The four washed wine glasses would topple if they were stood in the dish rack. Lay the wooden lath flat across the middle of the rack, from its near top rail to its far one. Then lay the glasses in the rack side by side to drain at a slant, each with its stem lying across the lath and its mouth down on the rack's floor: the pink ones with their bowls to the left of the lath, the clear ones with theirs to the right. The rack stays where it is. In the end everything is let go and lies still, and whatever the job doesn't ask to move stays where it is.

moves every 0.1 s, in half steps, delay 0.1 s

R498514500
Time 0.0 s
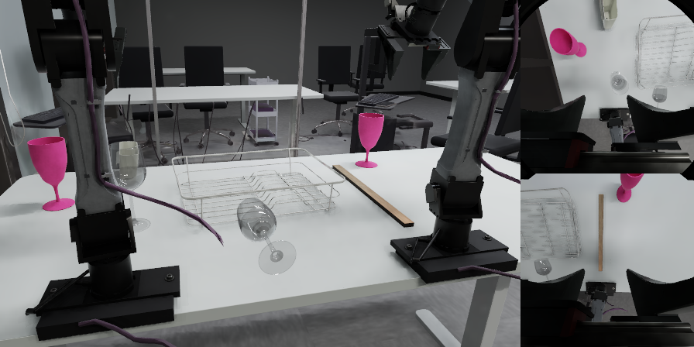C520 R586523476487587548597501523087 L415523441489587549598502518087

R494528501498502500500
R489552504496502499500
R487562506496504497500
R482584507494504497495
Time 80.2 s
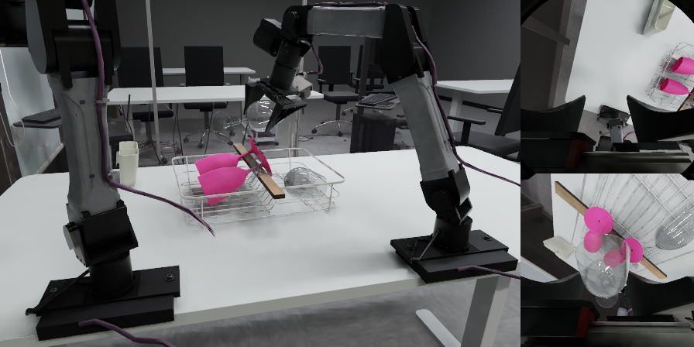C520 R499552480472593524566536434077 L391522427471586542584502555087

R549526532468532498500
R543532529470532498500
R536534523472528499500
R531536520472526497500
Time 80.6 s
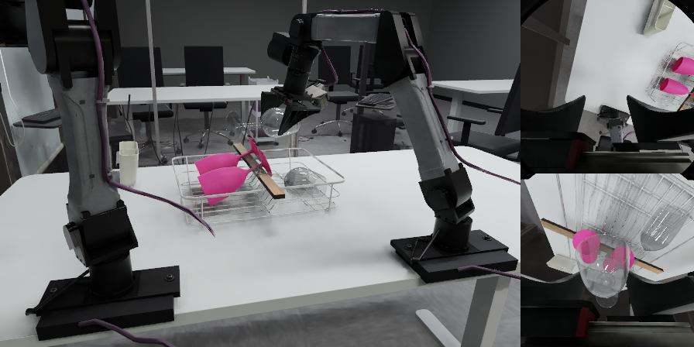C520 R510558485479597508552518416077 L391522427471586542584502555087

R523536517474522497500
R519538516476520497500
R516538511478516496500
R515536509480516496500
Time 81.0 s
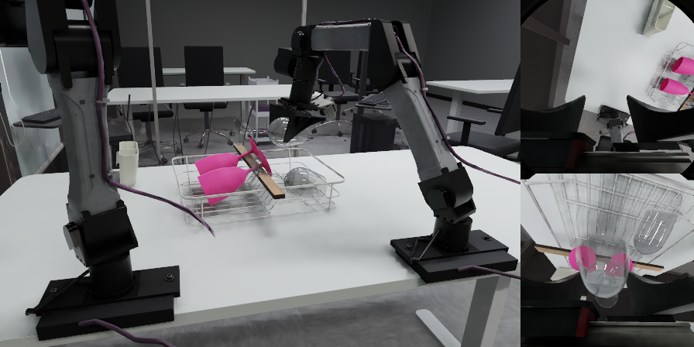C520 R514565487482598496542504409077 L391522427471586542584502555087

R511536508482514497500
R511536506483512495500
R509536504485510495500
R507536503487508495500
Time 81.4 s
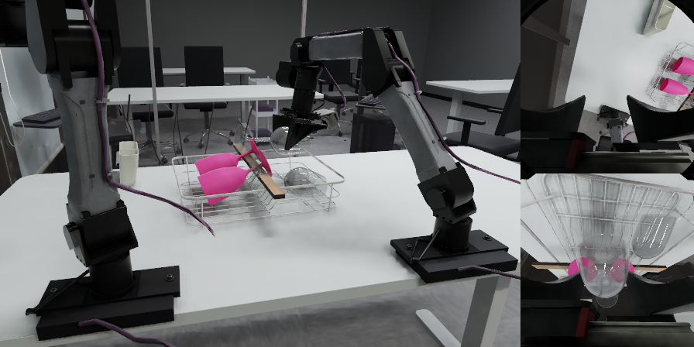C520 R515571488485598488536494407077 L391522427471586542584502555087

R508532502488508498500
R508532502489508496500
R508532500489506496500
R506534499491504496500
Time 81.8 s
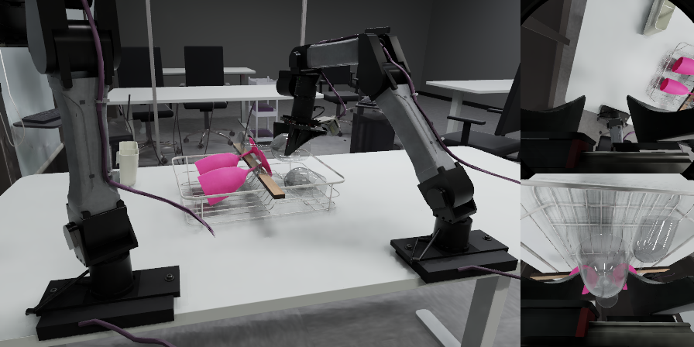C520 R515576489485597483533489406077 L391522427471586542584502555087

R506530499493504497500
R507526497494504497500
R509524496494502497500
R509528496494502497500
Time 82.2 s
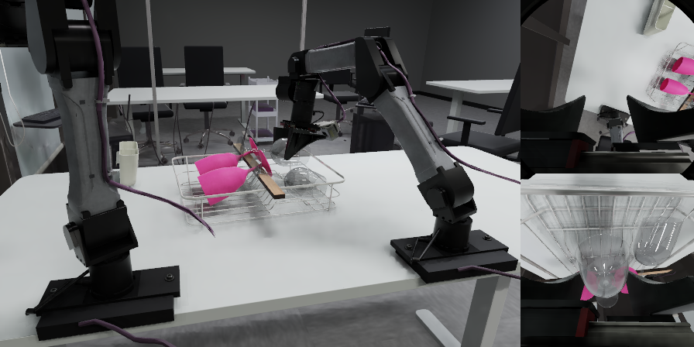C520 R515578489486597481531487406077 L391522427471586542584502555087

R509526496494500497500
R509524494494500497500
R509520494494500497500
R509518494494500497500
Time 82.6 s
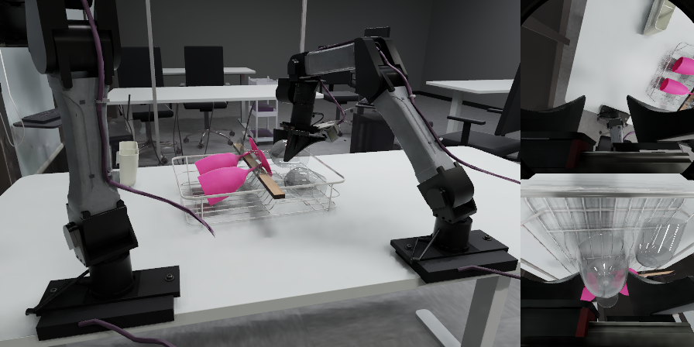C520 R515579489485597481531487406077 L391522427471586542584502555087

R509518494494500497500
R509518494494500497500
R509516494
R507510497
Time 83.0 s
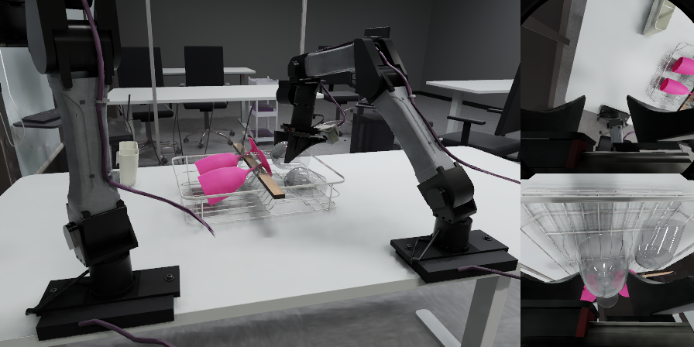C520 R516581488486597479530484406077 L391522427471586542584502555087

R502504498
hold
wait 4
R500500500501496504500
R500506500
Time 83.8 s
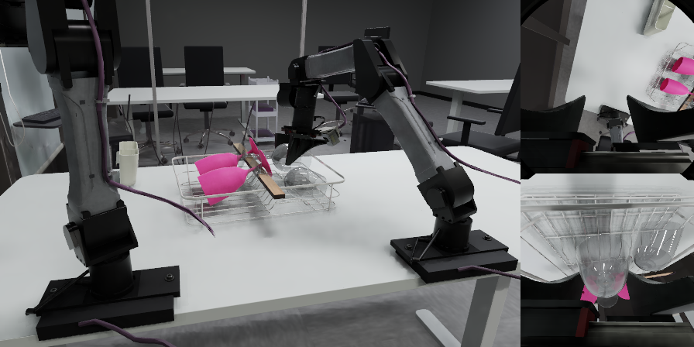C520 R516582488486597479531484406077 L391522427471586542584502555087

R502508498
R502508500
R500508500
R500506502
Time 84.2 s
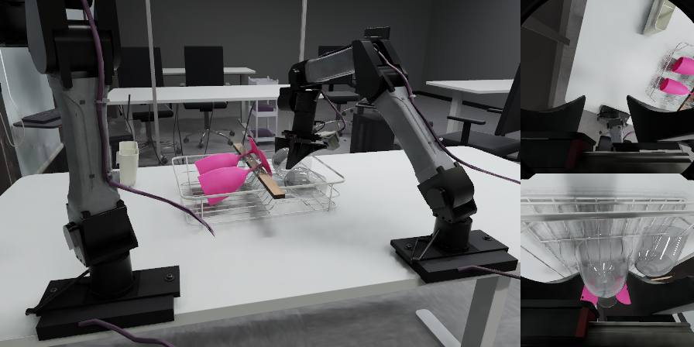C520 R516585488486597478532484407077 L391522427471586542584502555087

R500506500
R500508500
R502512500
R502512500
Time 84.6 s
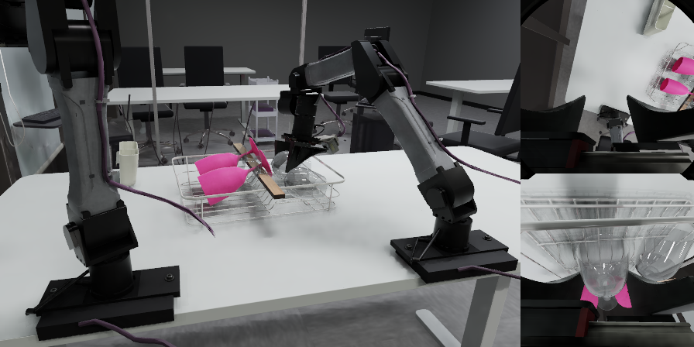C520 R516587488484596478532484407078 L391522427471586542584502555087

R502512498
R502510498
R502508498
R500506500
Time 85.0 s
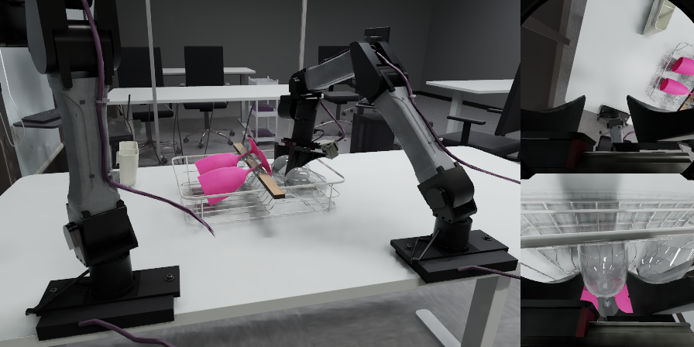C520 R516590487484596477532483407077 L391522427471586542584502555087

R500500500500500500500
hold
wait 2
R500500500500500500514
R500500500500500500510
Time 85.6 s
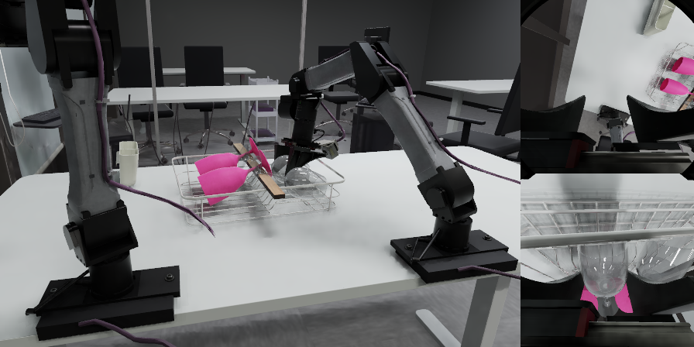C520 R516590487483596477532483407080 L391522427471586542584502555087

R500500502500500500507
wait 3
R498488508504500501500
R495474513
R497456518506498503500
